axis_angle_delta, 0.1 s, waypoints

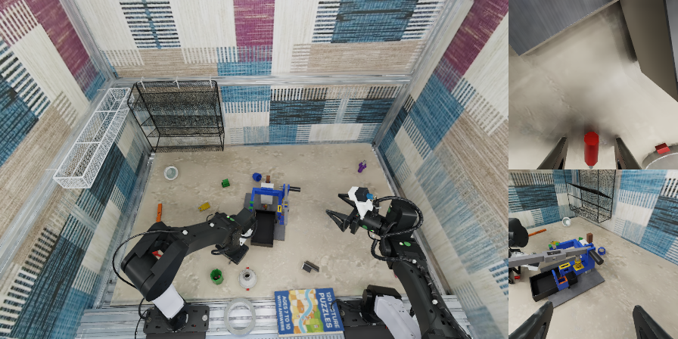R 275 -212 225, 66 72 -21, 73 -68 -2, 73. L 195 131 13, 0 0 -100, -59 -81 0, 42. Camera -112 48 915, 62 0 -79, -3 -100 -2

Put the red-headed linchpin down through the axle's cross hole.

right position: -0.1 0.0 0.1; gripper: 7.3
left position: 0.3 -0.1 -0.2; rotation: -0.50 -0.86 -0.09 1.2; gripper: 4.2
